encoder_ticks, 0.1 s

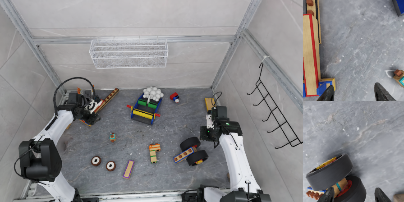R joints -8 72 67 -66 1 1, 266 -346 176, 32 -7 -94, -16 -99 2, 52. L joints 0 104 82 -43 17 33, 436 262 120, 41 -29 -87, -59 -81 -1, 53. Camera -67 -30 912, 61 -4 -79, -5 -100 2
1956,2867,2812,1302,2060,2056,52,2054,3233,2981,1559,2241,2429,53

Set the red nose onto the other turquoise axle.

1956,2867,2812,1302,2060,2056,53,2077,3319,3071,1495,2221,2440,54
